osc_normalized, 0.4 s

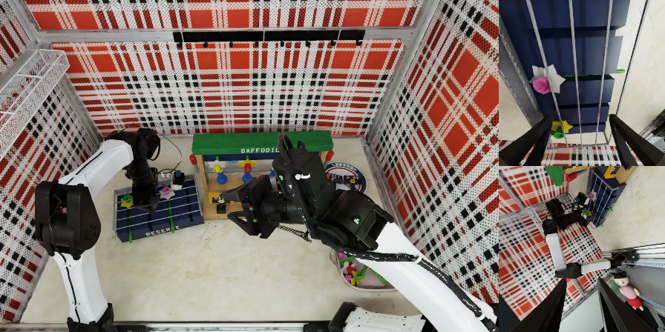R 178 -29 383, 33 81 -48, -52 -27 -81, 44. L 371 241 115, -5 1 -100, -98 -22 4, 82. Camera -130 -72 877, 64 1 -77, 0 -100 -1

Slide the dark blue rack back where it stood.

[0.000, 0.000, 0.000, 0.000, 0.000, 0.000, 0.04, -0.001, 0.001, -0.084, -0.002, -0.008, 0.012, -0.78]
